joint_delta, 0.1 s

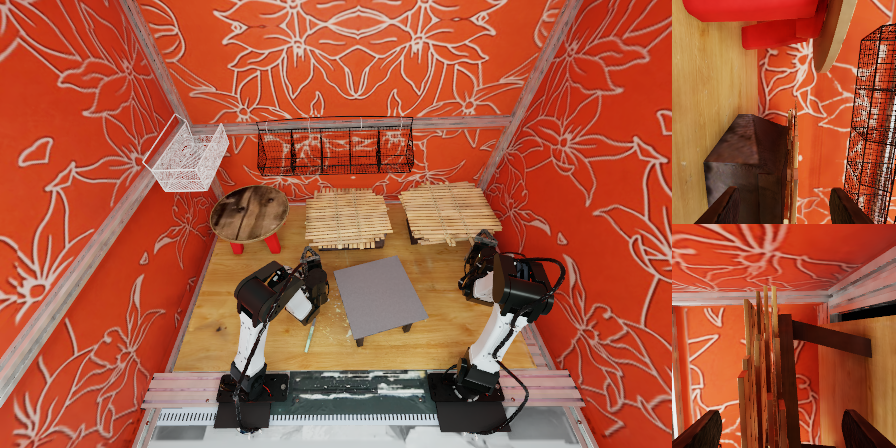R joints -18 110 34 71 5 90, 442 -460 120, 92 -38 -10, -9 4 -100, 76. L joints -38 116 34 76 -52 -95, 401 160 104, 97 25 -7, 7 2 100, 57. Camera -159 35 909, 66 2 -75, 0 -100 -3

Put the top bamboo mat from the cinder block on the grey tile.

R503492500509508500503 L500500500500500500499
